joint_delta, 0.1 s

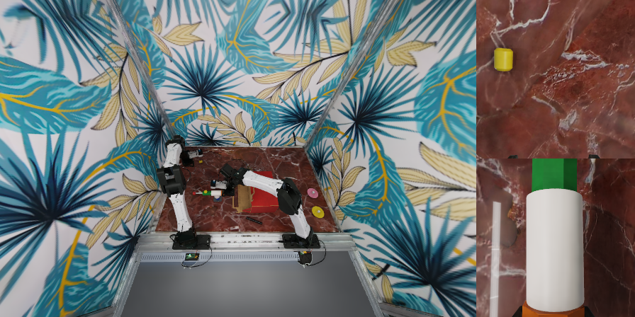R joints 55 124 104 -47 -17 -31, 253 139 96, -5 47 -88, 100 0 -5, 33. L joints 14 129 121 -72 13 80, 474 378 114, 20 -18 -96, -91 -40 -11, 44. Camera -105 62 890, 63 -2 -78, -1 -100 2

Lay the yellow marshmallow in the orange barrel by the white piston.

R513484480550544558467 L475555567527457439499
